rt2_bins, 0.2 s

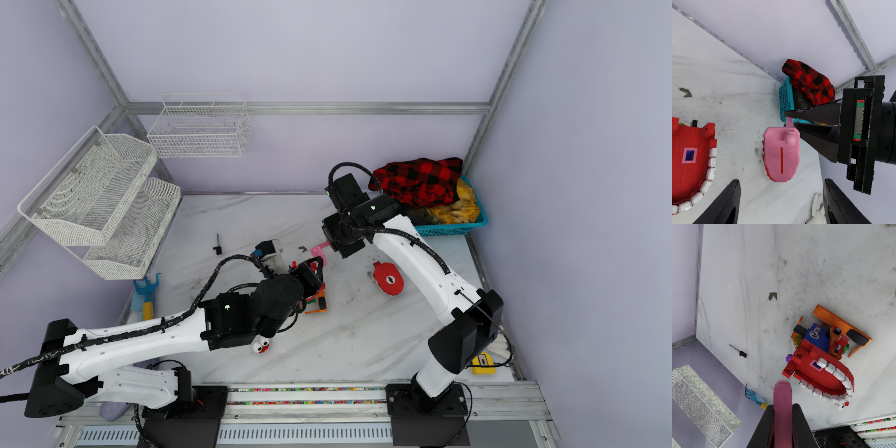R 324 -65 266, 35 35 -87, -72 -48 -49, 11. L 235 -16 294, 85 -38 -37, -1 -71 71, 56. Camera -105 -70 883, 62 -1 -79, -1 -100 1

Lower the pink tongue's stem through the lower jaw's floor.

0 128 128 128 128 128 128 255 136 124 125 123 128 126 117
